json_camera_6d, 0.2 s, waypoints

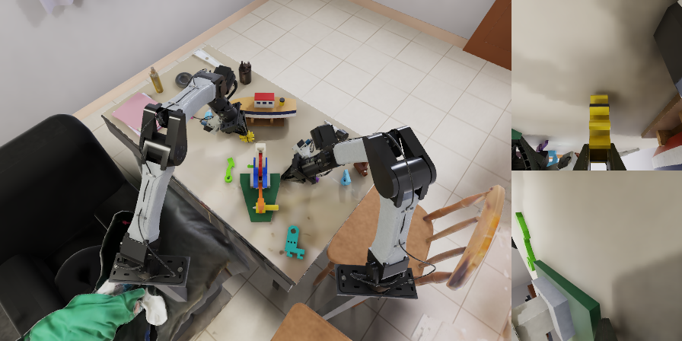R 94 22 981, -74 32 59, 67 45 59, 0. L -40 -135 1028, 50 49 72, 8 -85 52, 13. Camera 857, -1 -53 -85
{"right": {"position": [0.094, 0.022, 0.981], "rotation": [0.078, -0.832, 0.550, 0.667, 0.453, 0.591], "gripper": 0.000}, "left": {"position": [-0.040, -0.135, 1.028], "rotation": [-0.864, 0.202, 0.461, 0.080, -0.849, 0.522], "gripper": 0.013}}

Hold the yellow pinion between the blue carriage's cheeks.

{"right": {"position": [0.094, 0.022, 0.981], "rotation": [0.078, -0.832, 0.550, 0.666, 0.454, 0.592], "gripper": 0.000}, "left": {"position": [-0.039, -0.137, 1.028], "rotation": [-0.864, 0.202, 0.461, 0.080, -0.849, 0.522], "gripper": 0.000}}
